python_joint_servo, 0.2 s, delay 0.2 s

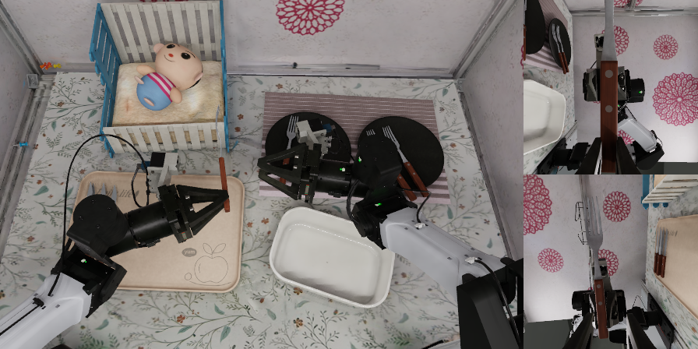R joints 20 93 49 38 -59 89, 331 -26 241, 18 98 -5, -6 -4 -100, 32. L joints -25 70 29 39 42 -89, 268 49 254, 38 -93 -2, -1 -2 100, 14. Camera 5 0 858, 45 -3 -89, -1 -100 3
right.servo_j([0.352, 1.631, 0.854, 0.671, -1.033, 1.548])
right.gripper.move(0.032)
left.servo_j([-0.432, 1.218, 0.511, 0.686, 0.739, -1.561])
left.gripper.move(0.014)

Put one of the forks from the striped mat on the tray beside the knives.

right.servo_j([0.355, 1.720, 1.096, 0.314, -0.856, 1.371])
right.gripper.move(0.033)
left.servo_j([-0.351, 1.172, 0.542, 0.379, 0.701, -1.316])
left.gripper.move(0.000)
